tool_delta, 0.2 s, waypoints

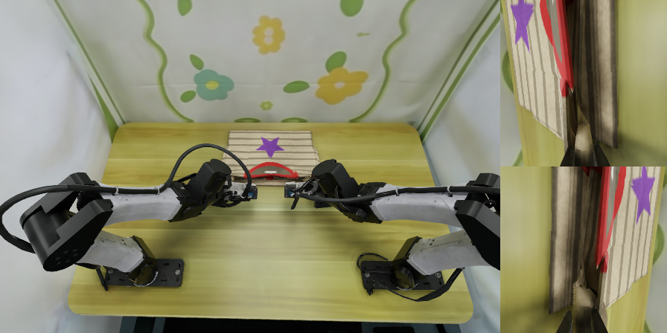R 162 795 416, -26 70 66, -1 -69 73, 12. L -84 795 423, 30 70 65, -6 69 -72, 12. Camera 837, -2 86 51, 100 2 0

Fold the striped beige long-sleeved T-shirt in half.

R504508496495500502488 L503493495504500498488
